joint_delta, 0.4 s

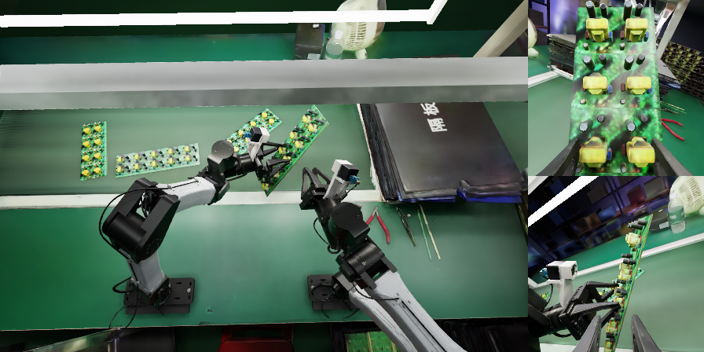R joints 32 34 27 -4 17 30, 267 -162 257, 95 25 -18, 15 -88 -46, 29. L joints -33 112 55 52 40 -13, 364 -99 174, 28 -96 -7, -92 -29 28, 66. Camera 0 -38 859, 40 -1 -92, -2 -100 0

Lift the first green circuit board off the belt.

R500500500500500500501 L485483467641483471459
